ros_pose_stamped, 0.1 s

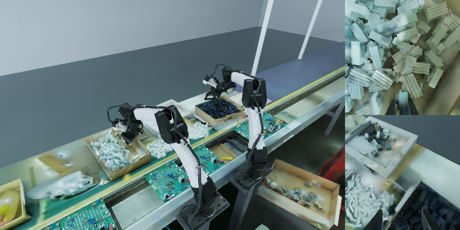R 495 -291 187, 61 44 -66, 58 -81 0, 49. L 515 262 73, 33 15 -93, 50 -86 3, 15. Camera -310 550 824, 67 -48 -56, -58 -82 0
right_pose: {position: {x: 0.4953, y: -0.2910, z: 0.1869}, orientation: {x: -0.868, y: -0.279, z: -0.390, w: 0.127}}
right_gripper: {position: 0.0493}
left_pose: {position: {x: 0.5148, y: 0.2616, z: 0.0726}, orientation: {x: -0.948, y: -0.259, z: -0.180, w: 0.032}}
left_gripper: {position: 0.0151}

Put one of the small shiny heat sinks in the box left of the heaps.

right_pose: {position: {x: 0.4955, y: -0.2911, z: 0.1872}, orientation: {x: -0.868, y: -0.279, z: -0.390, w: 0.127}}
right_gripper: {position: 0.0494}
left_pose: {position: {x: 0.5070, y: 0.2560, z: 0.0537}, orientation: {x: -0.952, y: -0.259, z: -0.159, w: 0.031}}
left_gripper: {position: 0.0089}
